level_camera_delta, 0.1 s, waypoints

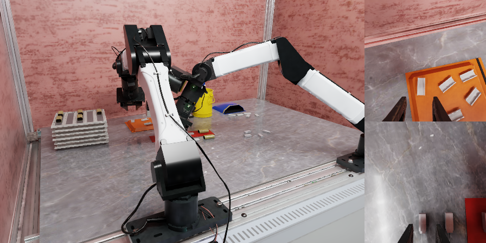R -49 323 780, -48 87 -14, -28 0 96, 29. L -201 282 1000, -12 77 63, 98 0 19, 35. Camera 360, 0 32 95, 100 0 0

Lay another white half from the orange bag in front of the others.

R560470540501539493501 L500500501500500500501
